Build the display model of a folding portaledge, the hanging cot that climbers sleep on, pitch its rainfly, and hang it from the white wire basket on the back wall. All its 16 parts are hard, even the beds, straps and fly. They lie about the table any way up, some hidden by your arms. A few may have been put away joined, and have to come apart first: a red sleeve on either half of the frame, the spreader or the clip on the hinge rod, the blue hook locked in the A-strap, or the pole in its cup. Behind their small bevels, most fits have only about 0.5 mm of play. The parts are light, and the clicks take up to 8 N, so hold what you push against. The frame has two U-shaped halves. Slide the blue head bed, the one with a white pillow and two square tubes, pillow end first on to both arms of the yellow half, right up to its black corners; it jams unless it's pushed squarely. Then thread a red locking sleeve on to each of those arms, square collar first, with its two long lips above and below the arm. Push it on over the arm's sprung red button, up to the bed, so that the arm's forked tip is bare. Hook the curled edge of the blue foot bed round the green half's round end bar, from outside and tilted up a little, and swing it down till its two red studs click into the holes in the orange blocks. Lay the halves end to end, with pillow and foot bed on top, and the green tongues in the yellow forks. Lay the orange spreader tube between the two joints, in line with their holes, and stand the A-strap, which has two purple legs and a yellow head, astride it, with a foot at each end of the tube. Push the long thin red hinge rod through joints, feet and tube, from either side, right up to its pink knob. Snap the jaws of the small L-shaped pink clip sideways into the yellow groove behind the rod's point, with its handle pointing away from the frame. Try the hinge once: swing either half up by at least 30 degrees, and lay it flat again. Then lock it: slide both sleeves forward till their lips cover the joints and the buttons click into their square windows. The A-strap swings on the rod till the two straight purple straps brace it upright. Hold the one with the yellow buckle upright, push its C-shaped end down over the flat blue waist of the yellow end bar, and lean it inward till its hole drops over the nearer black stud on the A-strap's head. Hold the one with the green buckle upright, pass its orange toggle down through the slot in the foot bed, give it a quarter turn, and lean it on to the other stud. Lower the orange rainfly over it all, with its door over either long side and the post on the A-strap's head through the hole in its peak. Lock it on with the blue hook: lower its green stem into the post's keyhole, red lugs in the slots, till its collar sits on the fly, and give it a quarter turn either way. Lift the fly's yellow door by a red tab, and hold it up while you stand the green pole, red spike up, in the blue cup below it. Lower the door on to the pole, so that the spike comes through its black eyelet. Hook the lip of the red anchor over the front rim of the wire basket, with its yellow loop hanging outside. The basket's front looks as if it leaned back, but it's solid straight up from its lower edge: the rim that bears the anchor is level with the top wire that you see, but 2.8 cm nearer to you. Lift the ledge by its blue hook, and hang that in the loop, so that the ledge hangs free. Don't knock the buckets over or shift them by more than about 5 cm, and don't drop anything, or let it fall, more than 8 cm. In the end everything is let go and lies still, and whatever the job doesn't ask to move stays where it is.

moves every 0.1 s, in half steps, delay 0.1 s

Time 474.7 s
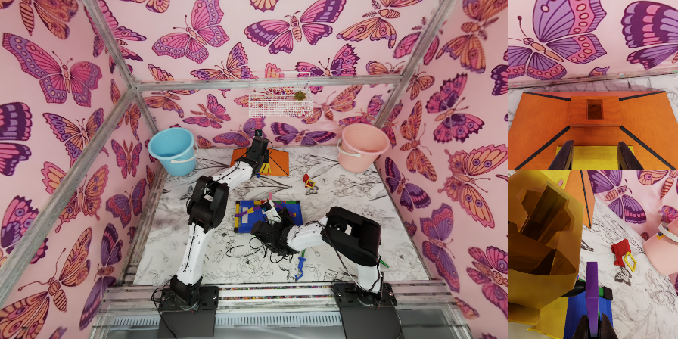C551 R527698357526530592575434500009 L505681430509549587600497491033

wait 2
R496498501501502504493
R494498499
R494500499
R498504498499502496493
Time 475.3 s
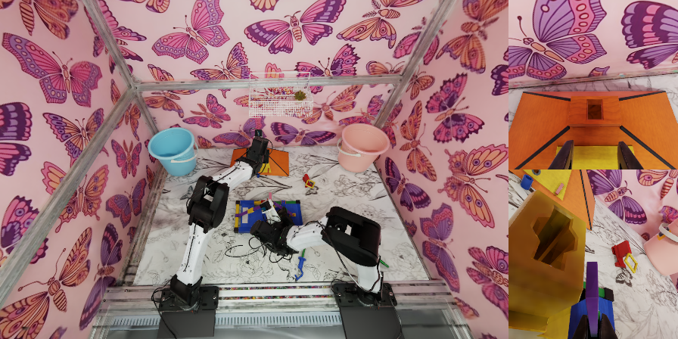C551 R526697357525530592577436500009 L505681430509549587600497491033

R500508498498502488493
R498510498499502484493
R500508498500502486493
R504506499500502488493
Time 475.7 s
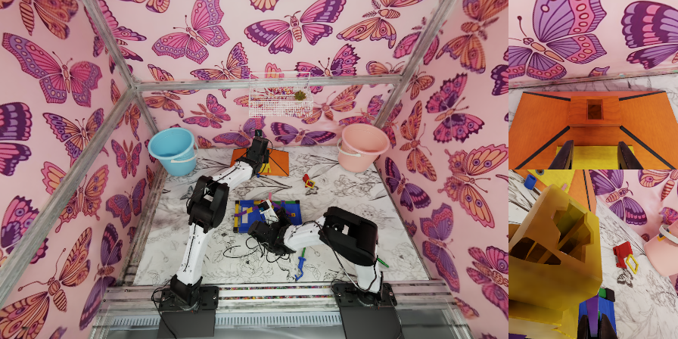C551 R524698358526530592575434500009 L505681430509549587600497491033

R508504499501502492493
R508502499499502492493
R508502499499502492493
R508504499501502492493
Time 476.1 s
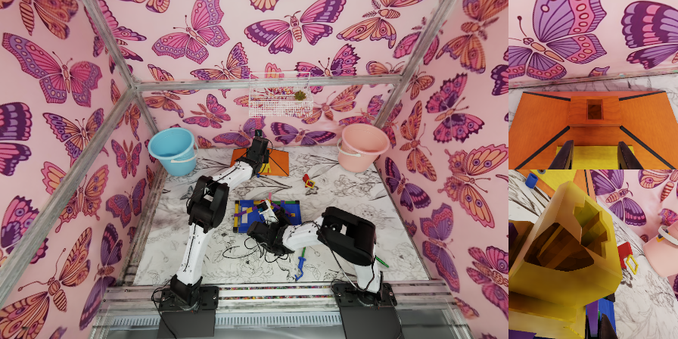C551 R524698357527530592574432500009 L505681430509549587600497491033

R508504499501502494493
R508502499
R506502499
R506502499
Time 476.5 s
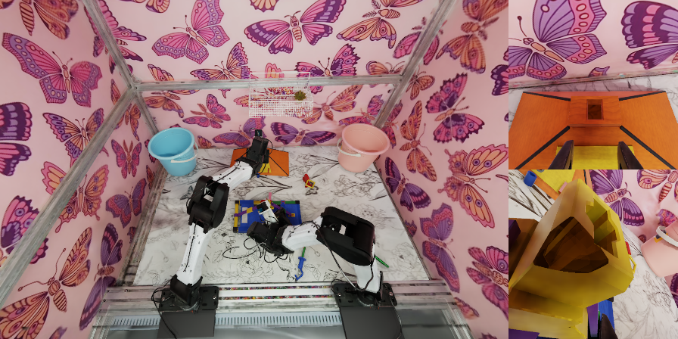C551 R524698357527529592573431500009 L505681430509549587600497491033

R504502499
R504502499
hold
hold
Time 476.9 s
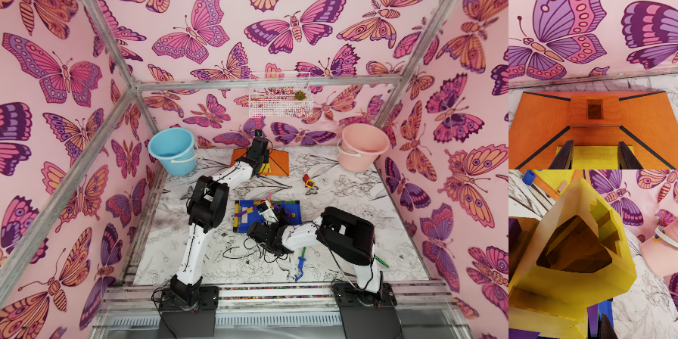C551 R524698357528528592572431500009 L505681430509549587600497491033

hold
R502500500500500500516 L500500500500500500540
R500500500500500500516 L500500500500500500540
R500500500500500500513 L500500500500500500526
L500500500500500500506
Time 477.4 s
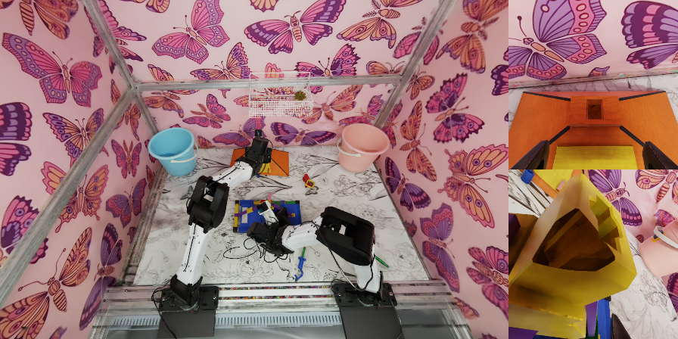C551 R525698357529528592571430499023 L505681430509549587600497491073

R491494481 L498506511
R483488460 L496514521500498500500
R481482436495502507500 L500524535
R485480426492508512500 L503534542
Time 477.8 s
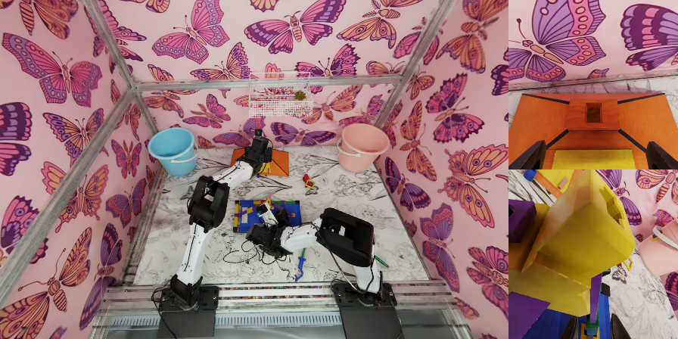C551 R523698354528529592571429500023 L505681431510548587600496491077

R510490433483516517500 L500540543
R535502443473524521500 L495538540
R552514452466530524500 L492534534
R551514454461532529500 L495530531
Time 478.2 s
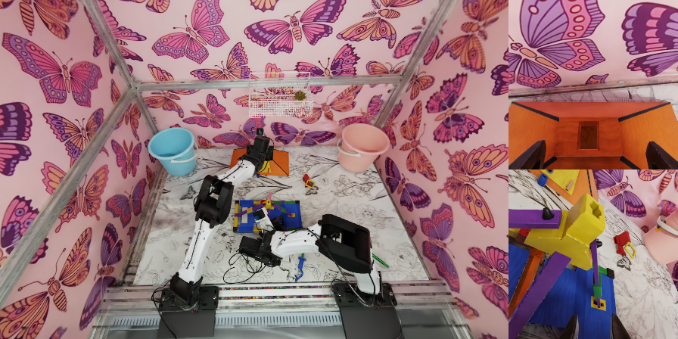C551 R521695345529535589577436500023 L507685438509547588600496492077

R545510455461532533500 L496524521
R538502453462532537500 L496522509497502505500
R535496455462532539500 L492520501495500505500
R532498454460534540500 L492516501
